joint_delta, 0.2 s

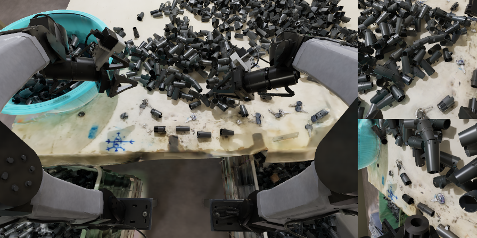R joints -10 102 73 -59 -51 -9, 343 -114 137, 15 77 -62, 7 -64 -77, 22. L joints 16 98 75 -53 57 74, 371 155 182, 35 -76 -54, -91 -42 1, 77. Camera 52 2 563, 42 1 -91, 1 -100 -1

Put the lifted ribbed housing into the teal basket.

R550429412658405622478 L457535499441604666501
